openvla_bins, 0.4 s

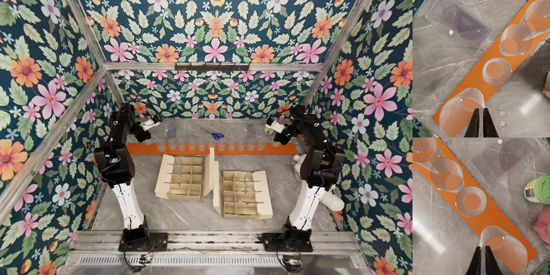R 383 10 960, -23 34 91, 65 -64 40, 6. L -316 -2 959, 25 33 91, 64 66 -41, 5. Camera 883, 0 -63 -78

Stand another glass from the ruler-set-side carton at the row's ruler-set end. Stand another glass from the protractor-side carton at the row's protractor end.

128 129 127 128 129 128 1 129 128 128 128 128 128 0
